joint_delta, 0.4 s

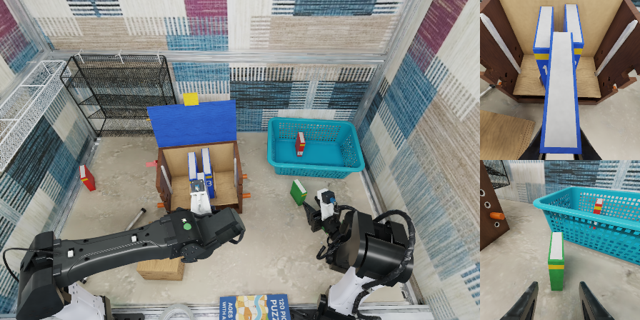R joints -21 97 11 71 -42 -11, 343 -314 77, 91 36 -21, 37 -93 0, 43. L joints -68 92 76 -52 -51 -65, 257 32 199, 80 8 -59, 11 -99 2, 24. Camera -115 -61 876, 63 -1 -78, -2 -100 0

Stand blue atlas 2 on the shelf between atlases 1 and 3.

R500500500500500500501 L506491470517501515476
